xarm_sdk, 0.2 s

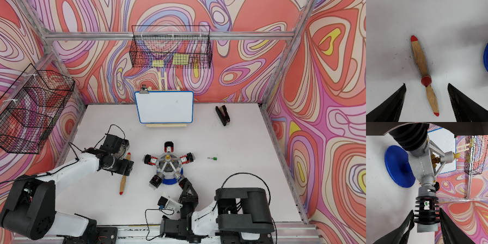R 175 -73 80, 98 2 -18, 18 -24 95, 46. L 279 222 58, 30 -8 -95, -26 -97 0, 75. Camera -124 -58 881, 64 0 -77, -1 -100 0
right.set_servo_cartesian([174.8, -73.2, 79.9, 100.7, -13.9, 88.8])
right.set_gripper_position(446)
left.set_servo_cartesian([279.0, 222.3, 57.5, 179.9, -18.4, -15.1])
left.set_gripper_position(728)

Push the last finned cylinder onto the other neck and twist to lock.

right.set_servo_cartesian([175.9, -70.4, 80.9, 100.8, -14.2, 88.9])
right.set_gripper_position(0)
left.set_servo_cartesian([279.1, 222.3, 57.6, 179.9, -18.4, -15.1])
left.set_gripper_position(735)
